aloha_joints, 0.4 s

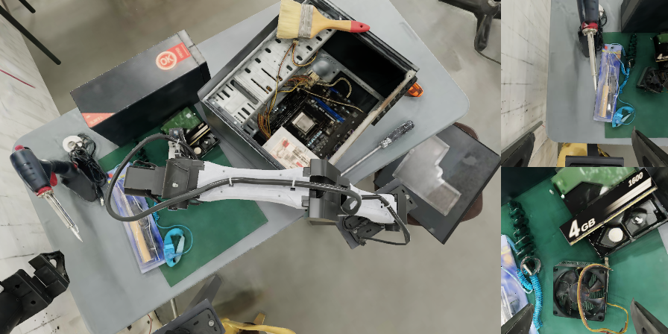R joints 54 142 135 -69 18 75, 358 95 93, 39 2 -92, -36 -92 -17, 92. L joints 13 78 100 -85 6 11, 275 360 313, 46 2 -89, 3 -100 -1, 92. Camera 157 11 796, 17 -10 -98, -52 -86 0
[0.232, 1.363, 1.740, -1.483, 0.099, 0.191, 1.00, 0.940, 2.475, 2.358, -1.206, 0.318, 1.313, 1.00]

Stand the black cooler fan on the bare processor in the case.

[0.232, 1.363, 1.740, -1.483, 0.099, 0.191, 1.00, 0.949, 2.518, 2.367, -1.182, 0.316, 1.333, 1.00]
